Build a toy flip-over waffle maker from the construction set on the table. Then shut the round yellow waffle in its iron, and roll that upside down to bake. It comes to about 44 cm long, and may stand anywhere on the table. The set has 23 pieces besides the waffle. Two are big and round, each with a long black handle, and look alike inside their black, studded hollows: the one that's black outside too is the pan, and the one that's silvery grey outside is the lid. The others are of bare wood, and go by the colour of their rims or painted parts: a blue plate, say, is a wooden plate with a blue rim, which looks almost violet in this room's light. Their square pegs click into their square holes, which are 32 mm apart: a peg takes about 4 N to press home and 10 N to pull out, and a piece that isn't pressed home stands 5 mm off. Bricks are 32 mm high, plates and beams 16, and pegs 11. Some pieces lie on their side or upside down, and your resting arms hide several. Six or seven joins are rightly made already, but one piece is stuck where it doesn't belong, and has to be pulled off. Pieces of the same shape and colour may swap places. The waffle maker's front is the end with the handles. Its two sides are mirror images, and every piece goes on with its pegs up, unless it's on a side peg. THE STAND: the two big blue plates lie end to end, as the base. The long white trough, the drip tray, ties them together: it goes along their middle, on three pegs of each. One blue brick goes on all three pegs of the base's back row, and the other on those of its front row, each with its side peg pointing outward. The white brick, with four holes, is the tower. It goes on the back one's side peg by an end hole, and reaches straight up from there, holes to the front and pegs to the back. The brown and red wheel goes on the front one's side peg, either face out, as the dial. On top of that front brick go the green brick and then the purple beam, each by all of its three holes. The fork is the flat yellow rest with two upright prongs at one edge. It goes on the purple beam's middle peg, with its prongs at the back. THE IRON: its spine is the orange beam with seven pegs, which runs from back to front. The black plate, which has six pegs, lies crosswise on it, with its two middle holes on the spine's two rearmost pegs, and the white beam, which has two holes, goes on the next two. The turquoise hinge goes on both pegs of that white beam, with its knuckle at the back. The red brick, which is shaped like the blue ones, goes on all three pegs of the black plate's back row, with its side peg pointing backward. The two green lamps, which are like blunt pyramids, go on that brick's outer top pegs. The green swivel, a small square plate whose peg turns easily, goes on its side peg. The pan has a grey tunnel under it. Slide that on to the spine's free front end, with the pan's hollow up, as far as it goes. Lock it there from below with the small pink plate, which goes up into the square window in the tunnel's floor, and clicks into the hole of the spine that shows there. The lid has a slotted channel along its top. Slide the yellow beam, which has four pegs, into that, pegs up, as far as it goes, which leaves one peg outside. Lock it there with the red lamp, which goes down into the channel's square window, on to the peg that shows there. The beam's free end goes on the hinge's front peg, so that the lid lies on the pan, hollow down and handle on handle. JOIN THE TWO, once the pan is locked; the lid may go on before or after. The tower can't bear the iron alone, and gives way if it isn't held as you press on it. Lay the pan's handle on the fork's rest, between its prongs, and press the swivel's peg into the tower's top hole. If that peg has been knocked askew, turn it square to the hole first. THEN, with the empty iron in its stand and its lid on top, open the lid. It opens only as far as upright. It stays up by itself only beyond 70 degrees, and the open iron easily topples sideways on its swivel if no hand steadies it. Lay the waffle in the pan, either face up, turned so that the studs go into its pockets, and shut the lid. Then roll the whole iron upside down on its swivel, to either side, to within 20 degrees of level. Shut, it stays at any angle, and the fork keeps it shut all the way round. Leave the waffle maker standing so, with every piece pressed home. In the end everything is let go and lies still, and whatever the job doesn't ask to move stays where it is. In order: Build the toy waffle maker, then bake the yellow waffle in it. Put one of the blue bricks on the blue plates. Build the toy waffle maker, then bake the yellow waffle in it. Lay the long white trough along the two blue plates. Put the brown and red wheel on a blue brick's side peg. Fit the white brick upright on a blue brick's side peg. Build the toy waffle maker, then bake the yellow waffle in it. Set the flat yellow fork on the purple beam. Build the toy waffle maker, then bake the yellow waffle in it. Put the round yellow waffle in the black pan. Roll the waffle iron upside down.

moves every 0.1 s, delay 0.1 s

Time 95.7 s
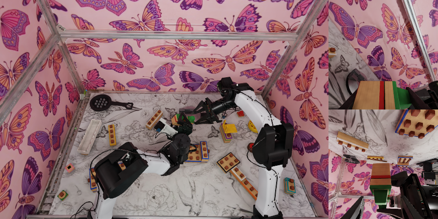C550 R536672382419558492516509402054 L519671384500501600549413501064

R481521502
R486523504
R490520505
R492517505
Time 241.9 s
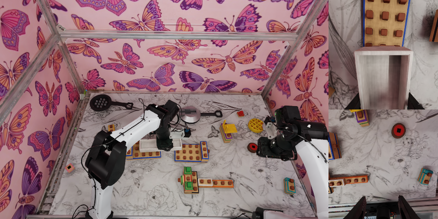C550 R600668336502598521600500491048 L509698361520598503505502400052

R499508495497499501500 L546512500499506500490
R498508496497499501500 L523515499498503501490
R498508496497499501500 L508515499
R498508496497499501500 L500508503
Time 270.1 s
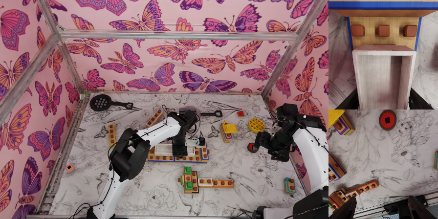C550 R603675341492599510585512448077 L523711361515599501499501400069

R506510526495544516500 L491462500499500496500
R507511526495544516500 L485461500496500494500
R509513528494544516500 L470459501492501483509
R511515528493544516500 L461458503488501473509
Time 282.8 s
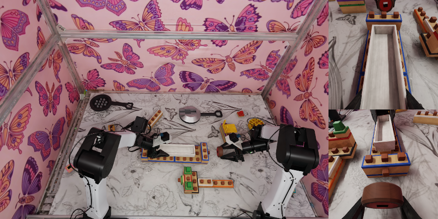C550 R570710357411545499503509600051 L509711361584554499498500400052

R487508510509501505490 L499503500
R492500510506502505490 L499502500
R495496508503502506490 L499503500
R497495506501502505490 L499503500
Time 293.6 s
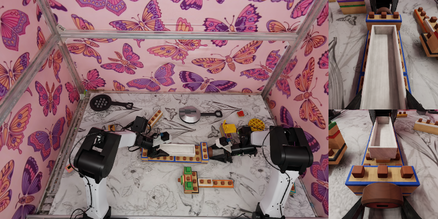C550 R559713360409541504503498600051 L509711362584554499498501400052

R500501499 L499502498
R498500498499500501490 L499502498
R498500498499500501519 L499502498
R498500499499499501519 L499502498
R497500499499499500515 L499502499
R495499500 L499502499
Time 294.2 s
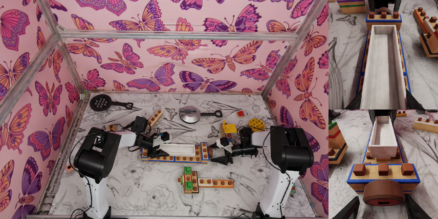C550 R560713359409541504504500600068 L510711362584554499498501400052

R494499501 L499502499
R495498502 L499502499
R495498502 L499502499499499500518
R495498502 L499502499499499500518
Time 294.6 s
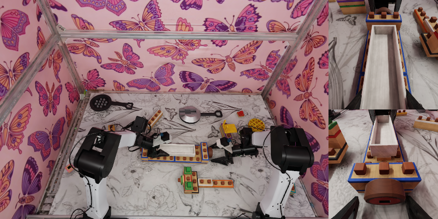C550 R561713359409542504504501600069 L509711362584554499498501400054

R494498502503498501500 L500501498499499500514
R494498502503498501500 L500497498
R495498503503499501500 L500497498
R495498503503499501500 L500497498
R502495503503499501500 L494493498
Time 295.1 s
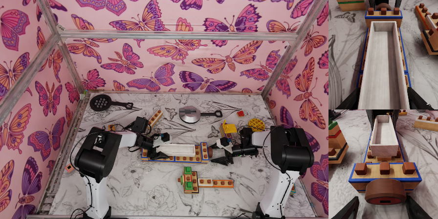C550 R561713359409542504504501600069 L509712362583555499498501400068

R508493502 L488490498
R515489501 L481485498
R520487503503498501500 L475480498
R520488501502498501500 L470473499
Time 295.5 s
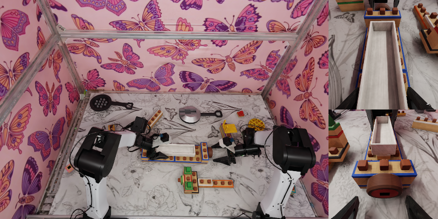C550 R564712359409541505505500600069 L508712361583555498497501400068

R517490497500497501500 L470466500
R511475495498497501500 L476457516497492504500
R506457496497496501500 L482451532494484510500
R485454497497495496508 L486454549493474515500
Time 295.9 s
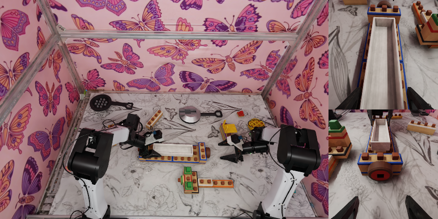C550 R571706360409541506506499600069 L499708363580560498500497400069

R466456496497494491508 L484459557491466517500
R450473496497495488505 L482464561492459516489
R446491500496497487500 L479470560491455515489
R449503507497502489500 L478477557492452512493
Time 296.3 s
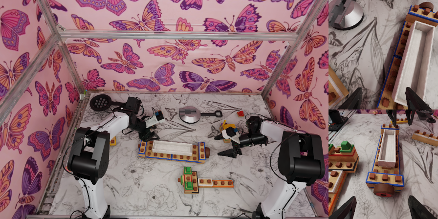C550 R561694358413549499498499600077 L494698381564575517530496405062

R451507512499506491500 L476481556493450510500
R452504514502508494500 L475492552497451506500
R452500516505509497500 L476500552501452503500
R462508517506508499500 L483518537503465500500
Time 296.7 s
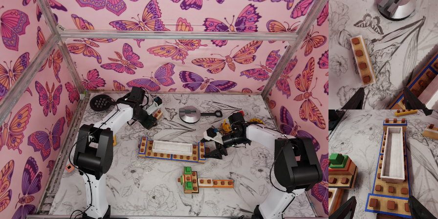C550 R546697357418557496499505600077 L487697396540585535567499426059

R472517518506506501500 L492527527504477497500
R479516517505504501500 L501521522506487495500
R480513516505502502500 L507514522506492494500
R483507511505501502500 L510498522507495493500
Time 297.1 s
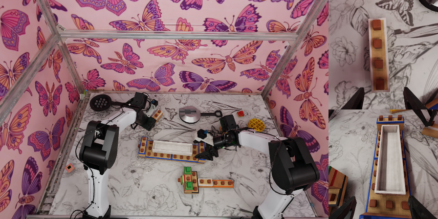C550 R539702359419559501505505600077 L483710401527588540581502442059

R487503508505500502500 L509488518508496493500
R490501507504500502500 L507481515508496493500
R491500506504499502500 L506479514507497493500
R491500505504499502500 L506480512506497494500
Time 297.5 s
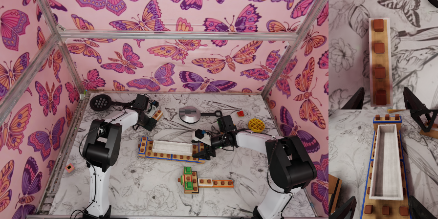C550 R537703360419559503506503600077 L484714403526587542582502443059

R491500504503498501500 L506481510505497494500
R492501503503498501500 L506481510505497494500
R492501503503498501500 L506481510505497493500
R492501503503498501500 L506481510505497493500
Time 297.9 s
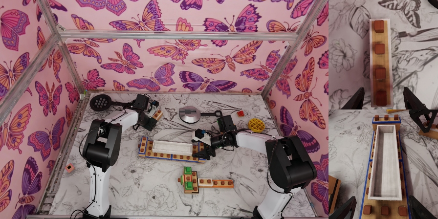C550 R537703360419559504507503600077 L484713403526587542582503443059

R491501503503498501500 L506481510505497493500
R491500503503498501500 L506481510505498493500
R491500503503498502500 L506481510505498494500
R492500503503498502500 L506481510505498494500
R492500503503498502500 L506481510505498493500
R492500503503498502500 L506481510505498493500
R492500503503498502500 L506481510505498493500
R492500503503498502500 L506481510505498494500
R492500502502498501500 L506481510505498494500
R494499502 L506481510505498494500
R496498502 L506482510505498494500
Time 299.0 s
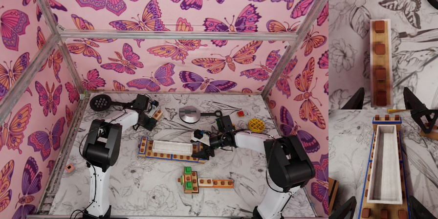C550 R536704360419559503505502600077 L484713403526587542583502444059

R498497503 L505481510505498494500
R498497503 L505482510505498494500
R498497503 L505482509505499494500
R498497503 L506482509505499494500
R498497503 L505482509505499494500
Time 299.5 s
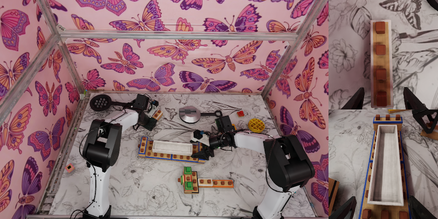C550 R536704360419559503505502600077 L484713404526587542583502444059

R498497503 L505482509505499494500
R489497504503503502500 L508491514505499495500
R480497505504506502500 L510500520505499496500
R475503505503506501500 L512506523505499496500
R477508505502505500500 L513510523504499496500
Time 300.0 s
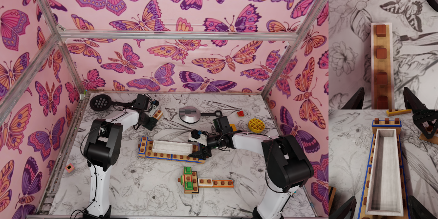C550 R532704360418557505506500600077 L485715405526586543583502444059

R481509510502505500500 L512504520505498495500
R483514509501505500500 L511497521506498495500
R500500500500500500500 L500500500500500500500
R500500500500500500500 L500500500
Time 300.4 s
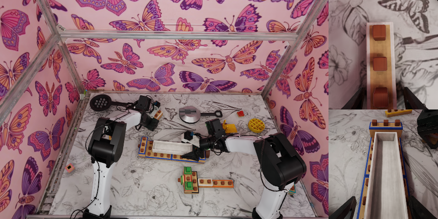C550 R525707361418557506508500600077 L486719408527586543583502444058

R503498500 L498500495
R501496501 L498501495
R502496502 L499500496
R502496502 L499500499500500500500
R502496502 L500500500
R502496502
R502496502
R501496502
R500496501
R500496501
R500496501
R500496501
R500496501
R500496501
R500496501
R500496501
R500497500
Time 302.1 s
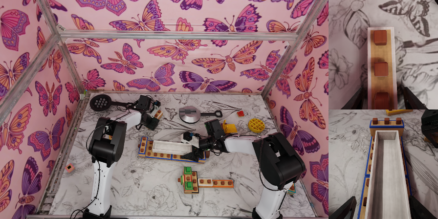C550 R525707361418558506508501600077 L487719408527586544583502444058

R500498500
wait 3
R500501499
R499503498499500500500
R498504497
R499504497
R499504498
R500504498
R500505498
R500505498
R500504498
R499505498
R500505497
R500505497
R500505498
R500505497
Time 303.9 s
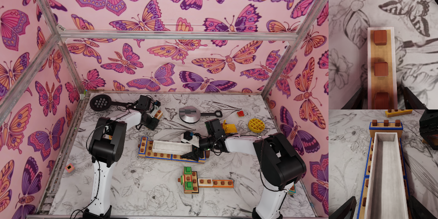C550 R525707361418557507508499600077 L487719408527586544583502444058

R500505497
R500505498
R500505497
R500505497
R500505497
R500505498
R500505497
R500505497
R500505497
R500505497
R500505497
R501505497
R501505497
R500505497
R500505497
R498506499 L501499503
R496508500 L503499505501499499500
R493509501499501499500 L504498508502499498500
R491511502499502499500 L506498510502498497500
R490513503 L507497512503498497500
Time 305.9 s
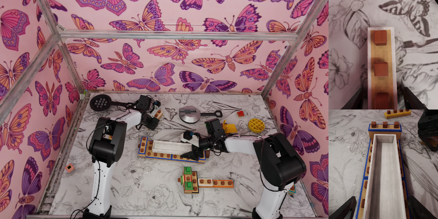C550 R524706362418556507508498600077 L487719409527586544583503444058

R491515505500503498500 L508497513503498496500
R495514505500503498500 L507497511503498496500
R497511504500503498500 L506497509503499497500
R499511503499503497500 L505497507502499497500
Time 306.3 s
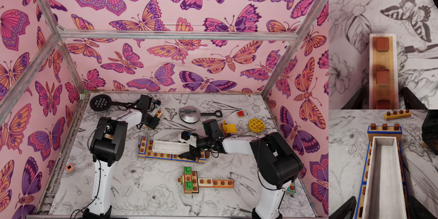C550 R522707362417555508508498600077 L488719410527585545583502445058

R499512501499502497500 L505497507502499497500
R500513500498502497500 L505497507502499497500
R499512500498502497500 L505497507502499497500
R500513500498502497500 L505497507502499497500
R500513500498501497500 L505497507502499497500
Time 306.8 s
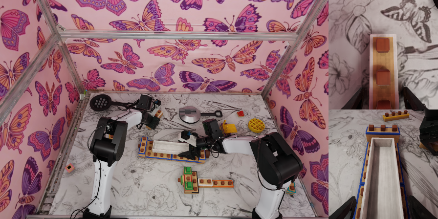C550 R521706363417555509509497600077 L488719411528585545583502445058

R500513500498501497500 L504497506502500498500
R500513500498501497500 L503497504
R500513500498501497500 L502497502
R500513500498501497500 L502497501
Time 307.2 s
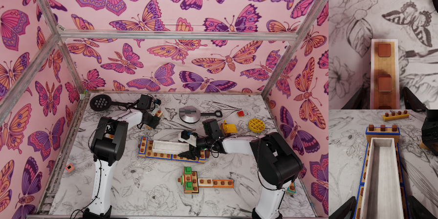C550 R521706363417555509509497600077 L488719412528584546584502446058

R500513500498501497500 L502497501
R500511500499501497500 L502497501
R499505500 L502497501
L502497501
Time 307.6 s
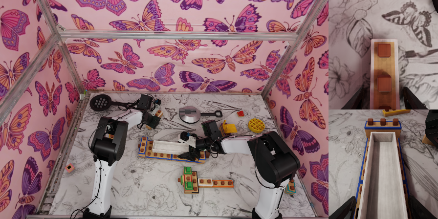C550 R522709362418557509510499600077 L488719412528584546584502446058

L501497502
L501497502
L501497502
L501497502
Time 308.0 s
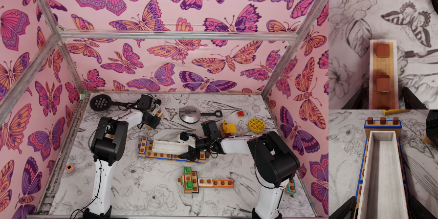C550 R521710363419557509510499599077 L489719412528584546584502445058

L500497502
L501497502
L501497502
L500497501
L500497501
R500499500500500500460 L500497501501500499460
R500499501500500500460 L500497501501500499460
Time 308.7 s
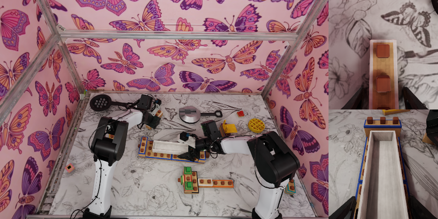C550 R521710363419558509510499599068 L489719412528584546584502445049

R500499501500500500478 L500497501501500499477
R500499500500500500485 L500497501501500499485
R500499500500500500485 L500497501501500499485
R500499500500500500485 L500497501501500499485
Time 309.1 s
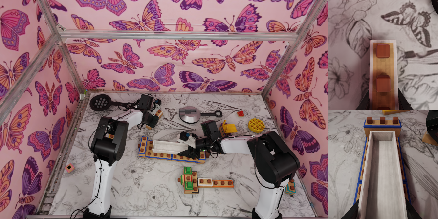C550 R521710363419558509511499599052 L489719412528584546584502445032

L500498501
L500498501
hold
hold
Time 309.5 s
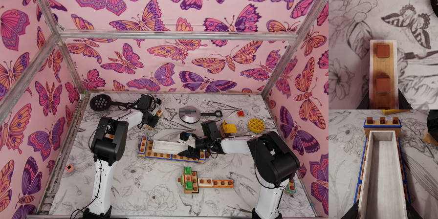C550 R521710363419558509511499599052 L489719412529584547584502445032

hold
R501499499500499500490 L500488499
R502499499500497500490 L500477499
R503499498500496500490 L492470492494494495490
R504499497500495500490 L485462486489489491490
R505500496500494501490 L478461476482482485490
R505500495500493501490 L469461471478476481490
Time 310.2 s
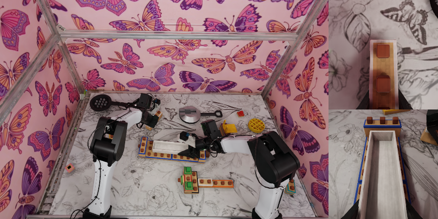C550 R522710363419558509509499600052 L488717409530586541586494450032

R504500493500492501490 L467465466474472479490
R504500493500491501490 L471470460472471479490
R504500493500491501490 L477473455470471479490
R504501493499491501490 L481474451469471479490
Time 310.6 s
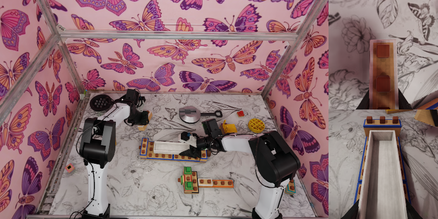C550 R523709363419559506506498600052 L477710401536589529593469480032

R503501493499493502490 L483474449467470479490
R502501493499494502490 L483474448467469479490
R501501493499495502490 L486472449466469480490
R500501494499495502490 L488471449466469480490
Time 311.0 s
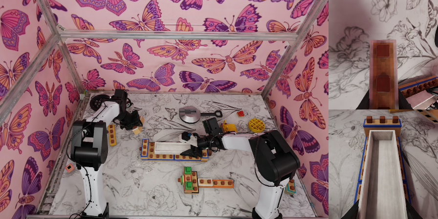C550 R524709362419559503503498600052 L471705390546587516585451520032

R500501494499496502490 L490468451466469480490
R500500495499496502490 L492467450465469480490
R500502495499496502490 L493466451464470480490
R500504495499496502490 L495466452464470480490
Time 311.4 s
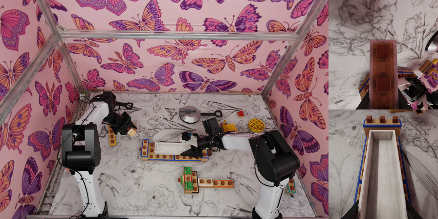C550 R524709362419559503502498600052 L466698380557582508564450558032

R500504495499496502490 L497466453464470479490
R500503495499496502490 L499466453463470479490
R500503495499496502490 L500466456463470479490
R500503494499496502490 L501466459462470479490
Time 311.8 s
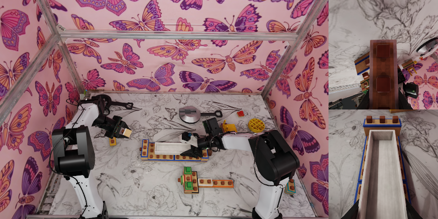C550 R524710362419559503502498600052 L463691370569572503534464587032

R500503494499496502490 L502485464465473480490
R500502495500496501490 L503503468468477481490
R500502495499496501490 L509520474476484486490
R500502494499496501490 L513527484485491491490
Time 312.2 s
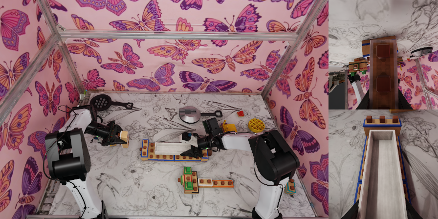C550 R524710362419559503502498600052 L462689363578562503508486599032

R500502495499497501490 L515521493493495494490
R500502495499497502490 L514515497496497495490
R500502495499497502490 L512507497496498496490
R500502494499496502490 L509501495495499496490
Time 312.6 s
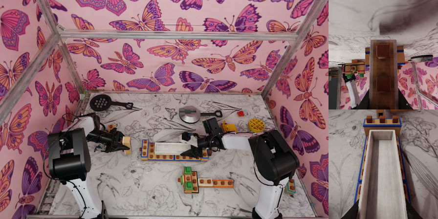C550 R524710362419559502502498600052 L465698361581559504500493600032

R500502495499497502490 L506498493494499496490
R500502495499497502490 L505498491493499496490
R500502495499497502490 L506498490493499496490
R500502495499497502490 L506498489493499496490
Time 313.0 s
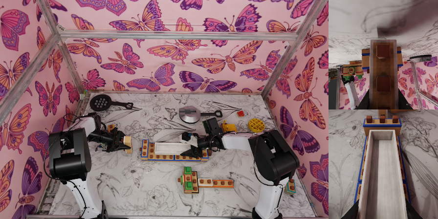C550 R524710362419559502502498600052 L465699362581559506499492600032

R500502494499497502490 L506497488492500496490
R500502495499497502490 L506497488492500496490
R500502495499497501490 L506496488492500496490
R500502495499497501490 L506496488492500496490
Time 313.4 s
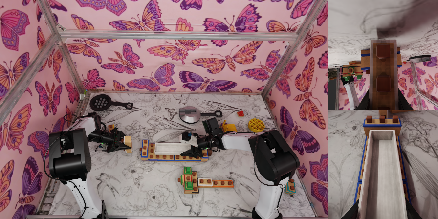C550 R524710362419559502501498600052 L465699362581559506499492600032

R500502495499497501490 L506497488492500496490
R500502495499497501490 L506496488492500496490
R500503495499497501490 L506496488492500496490
R500503495 L506496488492500496490
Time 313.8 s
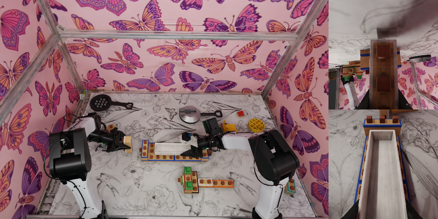C550 R524710362419559502501498600052 L465699362581559506499492600032

R500502496 L506496488492500496490
R500503496 L506497488492500496490
R500503496 L505497489493500496490
R500503496 L504498491494500497490
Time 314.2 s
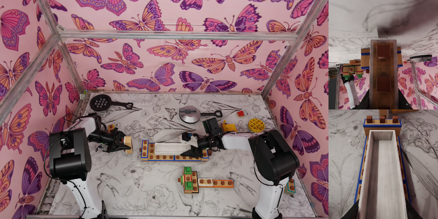C550 R524710362419559502501498600052 L465699362581558505499493600032

R500503496 L503498492495500497490
R500503496 L503498492495500498490
R500502496 L503498492495500498490
R500502496 L502498492496500498490
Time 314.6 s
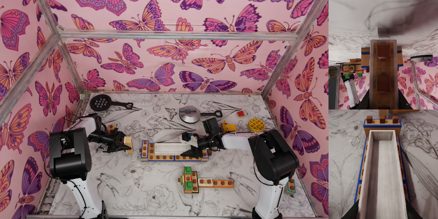C550 R524710362419558501500498600052 L466699361582557504499494600032

R500502497 L502498492496500498490
R500502497 L502498493496500498490
R500503497 L502498492496500498490
R500503497 L502498493496500498490
R500503497 L509497494496500496490
R500503497 L515496496496500494490
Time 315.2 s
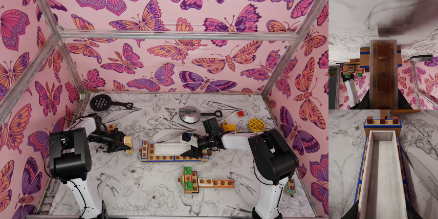C550 R524710362418558500499498600052 L466698361582557504499494600032

R500503498 L514497496496500494490
R500502498 L509498496497500495490
R500502498 L503499496497499497490
R500502498 L501500495497499498490
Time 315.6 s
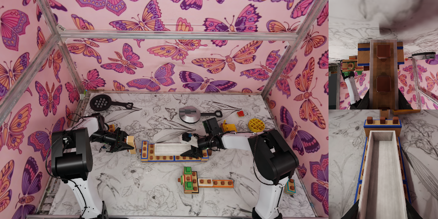C550 R524710362418558500499498600052 L469698361584554503499495600032

R500503498 L501500495496499498490
R500502498 L501500495496499498490
R500502498 L501499495497499498490
R500502498 L501500495497499498490
R500502498 L501500495497500499490
R500502498 L501499495497500499490
R500502498 L501499495497500499490
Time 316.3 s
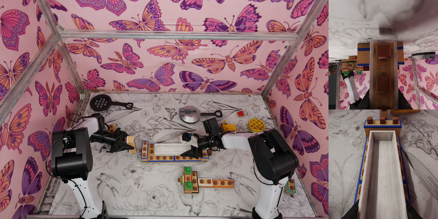C550 R524710362418558500499498600052 L469698361584554503499495600032

R501502498 L501499495497500499490
R500502498 L501499495497500499490
R500502498 L500499495497500499490
R501502498 L500499495497500499490
R500502498 L500499496497500499490
R500502498 L500499496
R501502498 L500499497
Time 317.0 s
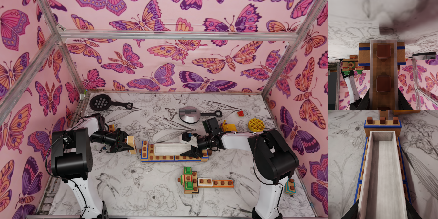C550 R524710362418557500499498600052 L469698361584554503499497600032

R500502498 L500499497
R500502498 L500499498
R500502498 L500499498
R500502498 L500499498
R501502498 L500499498
R501502498 L500499498
R501502498 L500499498
R501502498
